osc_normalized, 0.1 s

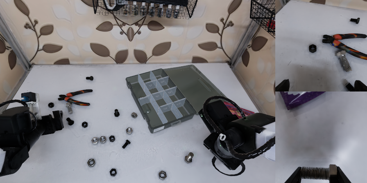R 216 -294 45, 23 -29 -93, -81 -58 -2, 50. L 363 313 62, 85 11 -52, 15 -99 5, 94. Camera 10 -13 571, 68 -2 -74, -3 -100 0

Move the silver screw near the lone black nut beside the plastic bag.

[-0.007, -0.009, -0.017, 0.002, 0.006, -0.032, 0.20, 0.000, 0.000, 0.000, 0.000, 0.000, 0.000, -1.00]
